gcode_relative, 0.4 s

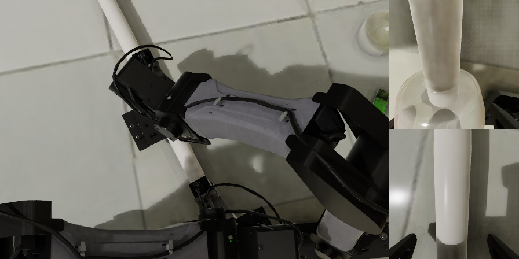R 249 46 32, 32 12 -94, 35 -94 0, 92. L 9 -55 36, 7 -19 -98, 36 -91 21, 92. Camera -31 19 850, 29 -3 -96, -10 -100 0

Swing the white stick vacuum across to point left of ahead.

T1 G91 G1 X0.5 Y0.1 Z-0.1
T2 G91 G1 X0.0 Y0.1 Z0.1
